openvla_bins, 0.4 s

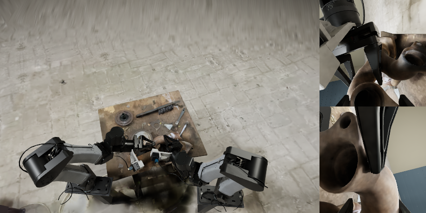R 21 168 930, -50 -58 64, 31 -81 -49, 51. L -42 191 910, 95 8 30, -29 55 78, 61. Camera 977, 2 -57 -82

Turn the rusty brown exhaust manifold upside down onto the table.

125 117 116 82 121 100 28 129 117 107 82 121 100 55
